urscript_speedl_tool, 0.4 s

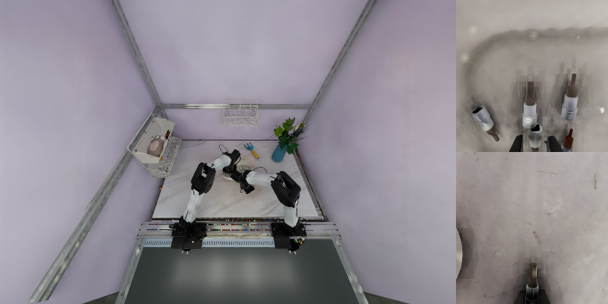R 156 904 400, 27 93 25, 47 10 -88, 10. L 16 895 520, 0 99 15, 100 1 -5, 20. Camera 919, 0 77 63, 100 0 0

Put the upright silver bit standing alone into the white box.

speedl(in_tool([0.028, -0.011, -0.073, 0.06, -0.06, -0.20]), a=5) # right
rq_move(255) # right
speedl(in_tool([-0.002, -0.004, -0.111, 0.02, 0.00, 0.00]), a=5) # left
rq_move(205) # left
